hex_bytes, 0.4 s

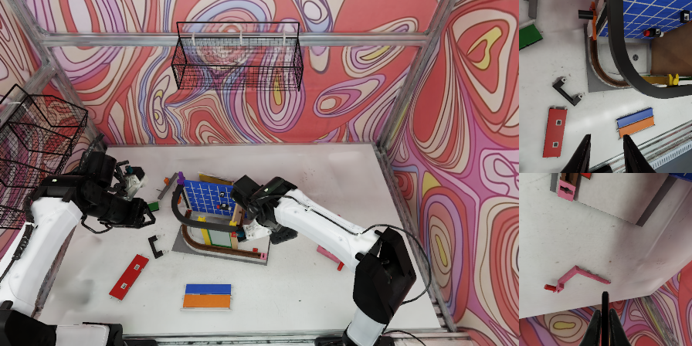R 70 707 399, 28 89 35, -28 -27 92, 6. L -294 658 386, 33 91 26, 94 -29 -20, 28. Camera 872, 0 77 64, 100 0 0

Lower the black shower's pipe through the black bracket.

99376F7687C67DA4ABFFF7A79DA8475C48A2A92ADF
